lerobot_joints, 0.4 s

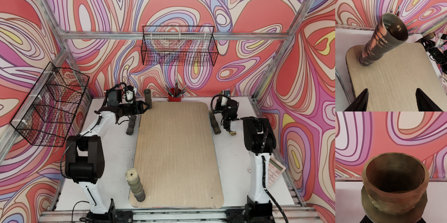R joints 1 136 81 41 1 0, 633 -294 84, 97 -1 -25, 0 -100 1, 37. L joints -3 106 81 -15 38 -13, 490 173 194, 56 -65 -52, -34 -75 57, 65. Camera -112 61 894, 63 -2 -78, -2 -100 1
{"right_j1.pos": 1.2, "right_j2.pos": 136.2, "right_j3.pos": 81.1, "right_j4.pos": 40.8, "right_j5.pos": 1.1, "right_j6.pos": 0.1, "right_grip.pos": 41, "left_j1.pos": -3.5, "left_j2.pos": 106.0, "left_j3.pos": 80.6, "left_j4.pos": -15.4, "left_j5.pos": 38.0, "left_j6.pos": -13.1, "left_grip.pos": 72}

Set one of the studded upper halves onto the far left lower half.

{"right_j1.pos": 1.2, "right_j2.pos": 136.2, "right_j3.pos": 81.2, "right_j4.pos": 40.6, "right_j5.pos": 1.1, "right_j6.pos": 0.1, "right_grip.pos": 32, "left_j1.pos": -1.3, "left_j2.pos": 104.8, "left_j3.pos": 93.8, "left_j4.pos": -35.8, "left_j5.pos": 51.5, "left_j6.pos": -24.8, "left_grip.pos": 74}
